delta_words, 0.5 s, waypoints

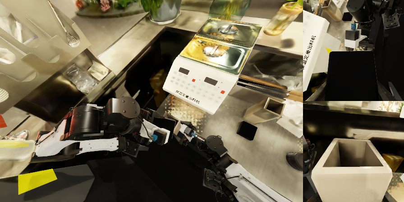R 40 547 117, -79 13 60, 59 -7 80, 70. L -32 386 88, 70 71 8, -31 41 -86, 70. Camera 734, -14 88 46, 99 16 0

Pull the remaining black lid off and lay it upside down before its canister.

R right 75 down 9 away 24 tipaway 1 cw 28 tipright 3 close 41 L right 34 up 15 away 1 tipaway 19 cw 13 tipright 19 close 41
